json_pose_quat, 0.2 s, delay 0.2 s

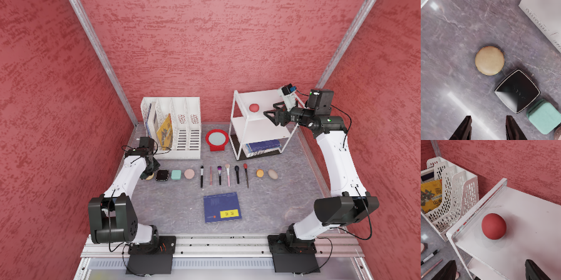R 437 -204 413, 70 61 -37, 67 -74 4, 64. L 300 361 127, 24 25 -94, 72 -69 0, 32. Camera -110 58 884, 63 -1 -78, -1 -100 0
{"right": {"position": [0.437, -0.204, 0.413], "rotation": [0.186, -0.768, -0.305, -0.532], "gripper": 0.064}, "left": {"position": [0.300, 0.361, 0.127], "rotation": [0.067, -0.906, -0.386, -0.162], "gripper": 0.032}}

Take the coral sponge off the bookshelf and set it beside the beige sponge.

{"right": {"position": [0.453, -0.196, 0.395], "rotation": [0.190, -0.787, -0.290, -0.510]}, "left": {"position": [0.300, 0.360, 0.127], "rotation": [0.066, -0.906, -0.386, -0.162]}}
